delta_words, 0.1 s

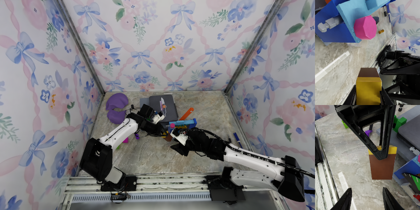R 95 725 291, -70 64 32, 48 9 87, 48. L 40 720 345, 79 61 -11, 56 -78 -30, 30. Camera 900, 0 78 62, 100 0 0

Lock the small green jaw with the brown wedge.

R left 14 up 25 near 5 tipaway 3 cw 3 open 1 L left 48 down 10 away 47 tipaway 18 cw 9 tipleft 8 close 12
